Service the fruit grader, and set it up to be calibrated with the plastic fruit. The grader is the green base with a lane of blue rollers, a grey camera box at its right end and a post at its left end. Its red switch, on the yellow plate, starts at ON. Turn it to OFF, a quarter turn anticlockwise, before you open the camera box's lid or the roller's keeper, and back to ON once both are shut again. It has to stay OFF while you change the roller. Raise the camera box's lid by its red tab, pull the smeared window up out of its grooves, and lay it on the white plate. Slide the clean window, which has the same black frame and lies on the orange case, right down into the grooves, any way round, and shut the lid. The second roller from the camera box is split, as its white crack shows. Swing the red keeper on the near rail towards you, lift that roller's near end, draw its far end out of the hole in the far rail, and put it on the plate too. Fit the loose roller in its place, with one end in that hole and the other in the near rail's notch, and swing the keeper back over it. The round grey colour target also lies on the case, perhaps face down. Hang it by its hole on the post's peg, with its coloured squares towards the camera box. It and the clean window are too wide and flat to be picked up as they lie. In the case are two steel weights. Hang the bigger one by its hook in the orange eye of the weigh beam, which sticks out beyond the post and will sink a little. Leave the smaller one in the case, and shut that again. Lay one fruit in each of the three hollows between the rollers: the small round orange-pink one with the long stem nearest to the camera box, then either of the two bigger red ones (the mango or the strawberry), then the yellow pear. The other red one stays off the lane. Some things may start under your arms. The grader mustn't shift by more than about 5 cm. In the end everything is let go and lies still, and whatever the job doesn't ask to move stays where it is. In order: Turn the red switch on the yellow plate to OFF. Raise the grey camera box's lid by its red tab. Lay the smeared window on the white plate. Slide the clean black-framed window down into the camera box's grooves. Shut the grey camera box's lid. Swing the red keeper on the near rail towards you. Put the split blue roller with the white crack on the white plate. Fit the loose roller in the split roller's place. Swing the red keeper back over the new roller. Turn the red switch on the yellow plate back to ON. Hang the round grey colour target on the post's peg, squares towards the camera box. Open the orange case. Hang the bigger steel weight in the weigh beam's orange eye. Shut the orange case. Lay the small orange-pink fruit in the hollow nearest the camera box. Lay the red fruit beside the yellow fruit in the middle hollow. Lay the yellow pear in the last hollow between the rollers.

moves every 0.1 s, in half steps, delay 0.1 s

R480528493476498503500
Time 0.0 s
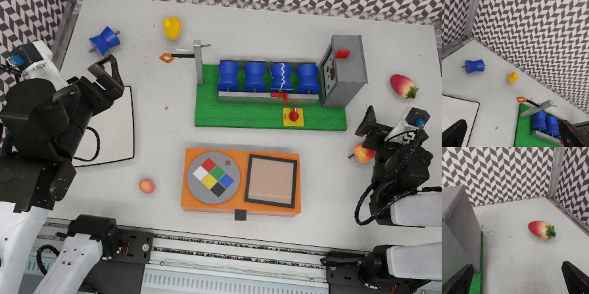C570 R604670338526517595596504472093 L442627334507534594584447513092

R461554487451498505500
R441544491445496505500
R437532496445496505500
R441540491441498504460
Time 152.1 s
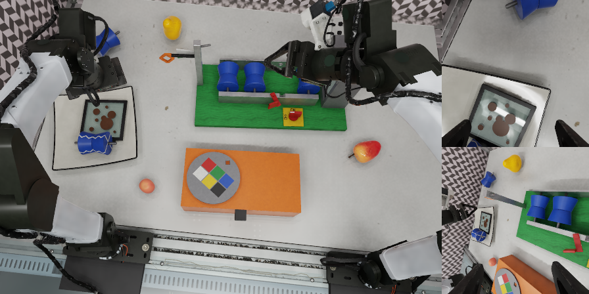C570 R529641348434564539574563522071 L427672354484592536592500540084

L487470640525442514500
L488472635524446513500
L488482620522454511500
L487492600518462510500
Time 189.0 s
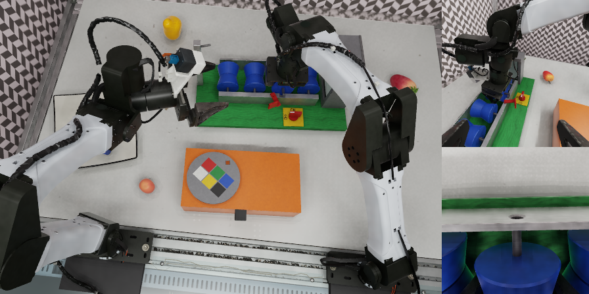C570 R542692367502599517600498499055 L501642336594519527528499404088

R500496506503500500490
R499496507
R501498508506500500490
R501496511506500500490
R499498513507500501490
R501496511506500500490
R501498511507500498490
R503496508
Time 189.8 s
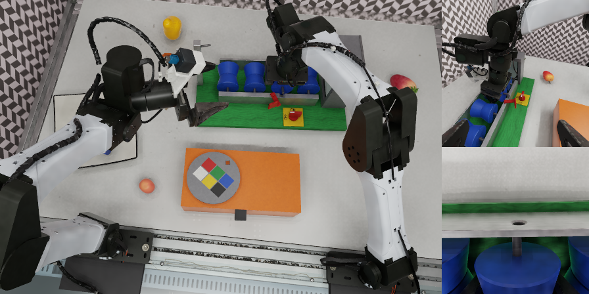C570 R542693368501598519600499500055 L501642336594519527528499404088

R502496507
R502496507
R502496507
R502496507
R502496504
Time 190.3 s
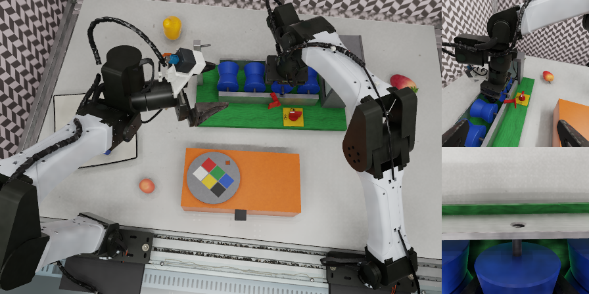C570 R542693369501598520600499500055 L501642336594519527528499404088

R502496504
R502496501
R500494500
R500494500
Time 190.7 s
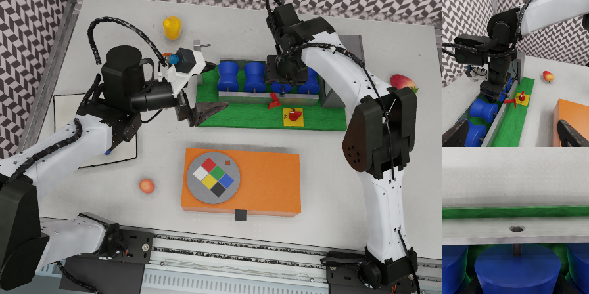C570 R542693370502598521600498499055 L501642336594519527528499404088

R500494497
R498494499
R498496499
R500494500
R500494500
R500494500
R500496500
R501496498
R500496500
R497496500
R493498502504500501490
R493500502507500501490
R496502505507500501490
R496504505507500501490
R496504505
R497506503506500500490
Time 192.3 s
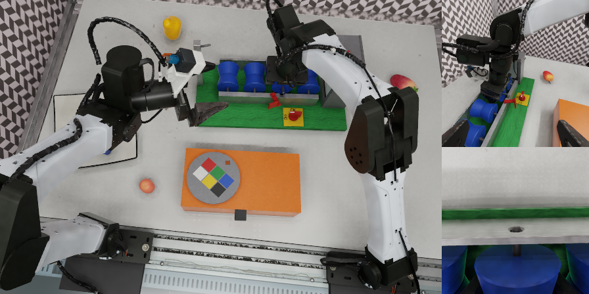C570 R542693370502597523600498499055 L501642336594519527528499404088

R497508503
R497508500506500500490
R497510500
R497510500504500501490
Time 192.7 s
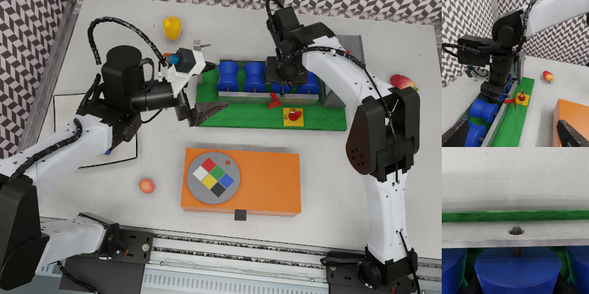C570 R542694370502597526600498499055 L501642336594519527528499404088

R497512500504500501490
R497514497
R498516496
R497514495
